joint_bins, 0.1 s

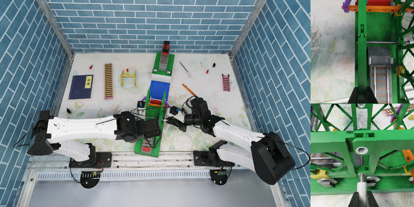R joints 30 61 17 3 -39 -29, 175 -79 100, 18 84 -51, 98 -21 -1, 12. L joints -81 79 63 -64 -29 -68, 119 60 166, 51 -9 -86, -18 -98 0, 11. Camera -171 13 890, 49 -3 -87, -1 -100 2

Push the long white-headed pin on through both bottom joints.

129 128 127 129 129 129 0 128 128 128 128 128 128 0
